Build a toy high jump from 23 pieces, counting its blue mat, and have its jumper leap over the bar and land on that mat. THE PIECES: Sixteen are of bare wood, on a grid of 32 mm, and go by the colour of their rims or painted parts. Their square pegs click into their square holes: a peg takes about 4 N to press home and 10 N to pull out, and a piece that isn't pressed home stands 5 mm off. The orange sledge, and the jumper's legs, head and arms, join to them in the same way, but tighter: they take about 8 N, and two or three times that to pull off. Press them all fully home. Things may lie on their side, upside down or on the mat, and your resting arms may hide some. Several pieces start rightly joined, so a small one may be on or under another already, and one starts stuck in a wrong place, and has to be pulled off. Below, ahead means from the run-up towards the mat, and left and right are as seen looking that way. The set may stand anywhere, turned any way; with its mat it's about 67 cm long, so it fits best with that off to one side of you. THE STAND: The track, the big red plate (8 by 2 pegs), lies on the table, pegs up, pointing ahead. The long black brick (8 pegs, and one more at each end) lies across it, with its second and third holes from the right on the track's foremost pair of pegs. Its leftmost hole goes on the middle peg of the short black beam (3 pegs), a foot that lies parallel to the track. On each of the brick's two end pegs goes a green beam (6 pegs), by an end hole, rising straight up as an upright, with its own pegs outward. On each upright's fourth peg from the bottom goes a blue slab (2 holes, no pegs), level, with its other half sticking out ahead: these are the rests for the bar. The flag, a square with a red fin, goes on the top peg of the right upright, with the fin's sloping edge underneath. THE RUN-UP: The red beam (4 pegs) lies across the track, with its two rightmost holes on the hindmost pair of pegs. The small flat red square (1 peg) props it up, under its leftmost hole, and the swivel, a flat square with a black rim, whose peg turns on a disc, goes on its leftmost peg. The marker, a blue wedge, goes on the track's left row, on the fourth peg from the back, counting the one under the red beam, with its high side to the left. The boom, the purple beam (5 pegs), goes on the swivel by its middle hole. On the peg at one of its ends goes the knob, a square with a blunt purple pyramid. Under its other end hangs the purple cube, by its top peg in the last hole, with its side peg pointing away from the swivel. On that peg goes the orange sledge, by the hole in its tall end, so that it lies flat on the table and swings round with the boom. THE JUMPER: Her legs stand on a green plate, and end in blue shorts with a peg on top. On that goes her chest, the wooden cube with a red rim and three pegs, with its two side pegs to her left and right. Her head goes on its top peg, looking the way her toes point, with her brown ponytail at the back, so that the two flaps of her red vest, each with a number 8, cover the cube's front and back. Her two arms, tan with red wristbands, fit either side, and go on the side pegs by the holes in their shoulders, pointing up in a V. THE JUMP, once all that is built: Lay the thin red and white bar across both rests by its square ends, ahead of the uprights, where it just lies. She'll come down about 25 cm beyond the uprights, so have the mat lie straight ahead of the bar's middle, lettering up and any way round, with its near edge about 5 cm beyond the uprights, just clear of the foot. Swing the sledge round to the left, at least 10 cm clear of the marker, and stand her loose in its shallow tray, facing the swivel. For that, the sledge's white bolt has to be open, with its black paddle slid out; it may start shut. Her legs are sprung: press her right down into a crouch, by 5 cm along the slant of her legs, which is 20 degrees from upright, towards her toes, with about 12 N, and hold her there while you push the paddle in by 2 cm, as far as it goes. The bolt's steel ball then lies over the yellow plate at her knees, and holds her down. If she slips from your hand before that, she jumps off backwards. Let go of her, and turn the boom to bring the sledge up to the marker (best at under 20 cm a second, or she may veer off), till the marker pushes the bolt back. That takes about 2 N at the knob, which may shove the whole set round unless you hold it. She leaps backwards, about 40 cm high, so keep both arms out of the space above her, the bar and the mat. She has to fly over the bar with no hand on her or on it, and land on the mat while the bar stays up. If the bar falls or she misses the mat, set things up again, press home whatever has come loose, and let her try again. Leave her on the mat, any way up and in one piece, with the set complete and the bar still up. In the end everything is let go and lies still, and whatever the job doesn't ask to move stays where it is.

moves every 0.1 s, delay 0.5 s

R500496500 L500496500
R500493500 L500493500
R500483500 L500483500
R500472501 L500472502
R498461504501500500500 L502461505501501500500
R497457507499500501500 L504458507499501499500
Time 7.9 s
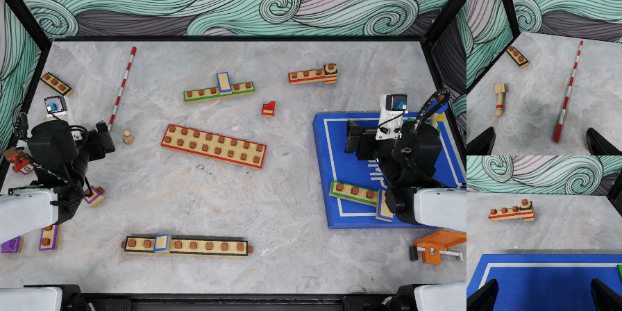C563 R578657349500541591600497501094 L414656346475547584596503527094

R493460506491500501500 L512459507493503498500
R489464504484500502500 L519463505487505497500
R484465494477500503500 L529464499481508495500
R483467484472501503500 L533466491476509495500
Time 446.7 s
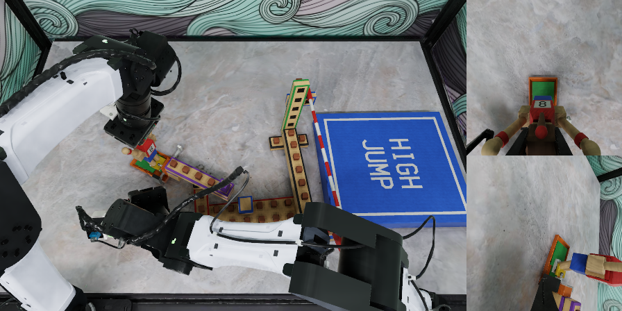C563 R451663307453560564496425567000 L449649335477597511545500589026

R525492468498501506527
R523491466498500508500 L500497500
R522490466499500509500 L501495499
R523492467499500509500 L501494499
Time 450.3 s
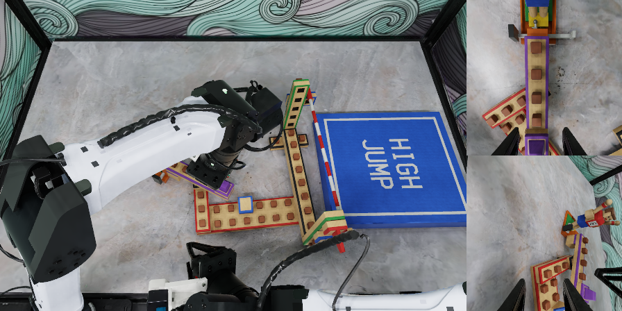C563 R480654275441555559505430571039 L487653317478597513546499589045

L499505496
L499502498
hold
hold
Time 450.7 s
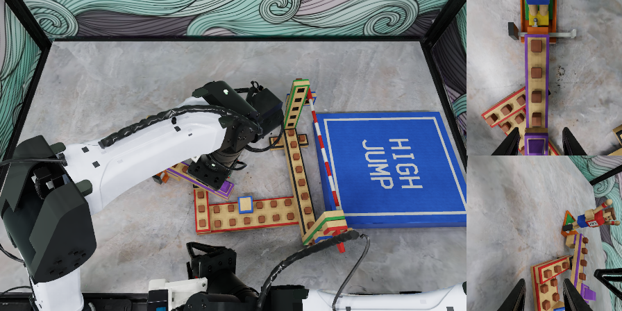C563 R480654275441555559505430571039 L487654317478597513546499589045

hold
L498505500
L496511500
L495516502
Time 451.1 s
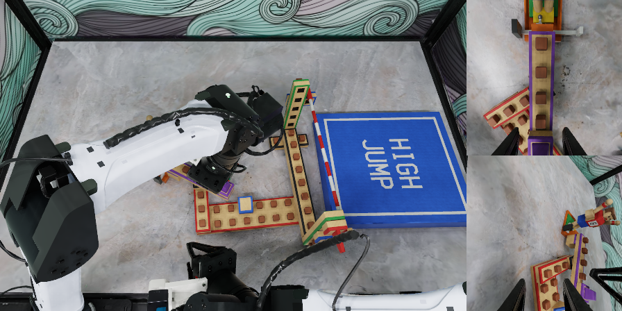C563 R480654275442556559505430571039 L487655316477597511546501589045

L497515504
L499510506
L500508506
L499507507
L498508507
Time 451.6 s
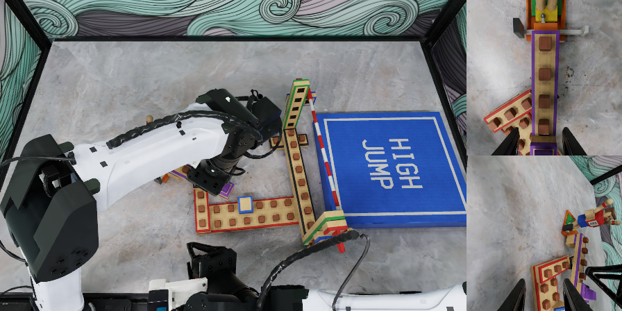C563 R480654275442556559505430571039 L486658315476597510546502589045

L497507506
L496507506
L496508506
L496506507
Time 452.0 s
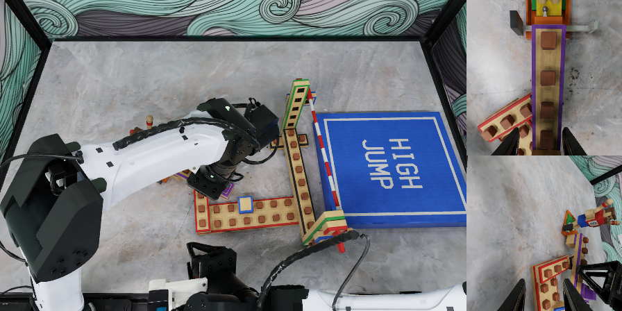C563 R480654275442556559505430571039 L485662314476597510546502589045

L497505506
L497503506
L497502505
L496501504
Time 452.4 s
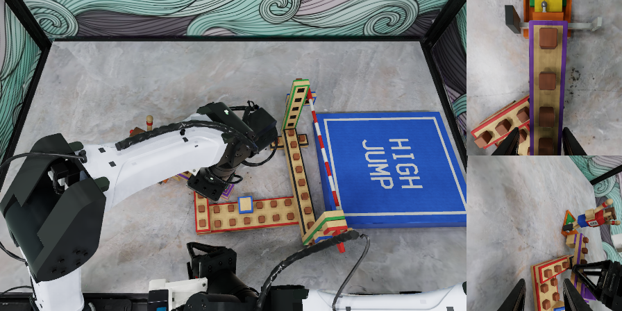C563 R480654275442556559505430571039 L485665315477597511545501589045

L496501504
L496501504
L496501503
L498500502
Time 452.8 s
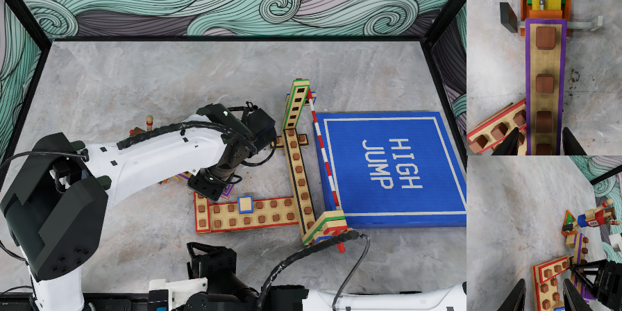C563 R480654275442556559505430571039 L485666315478597511545500589045

hold
hold
hold
L500500501500500500473
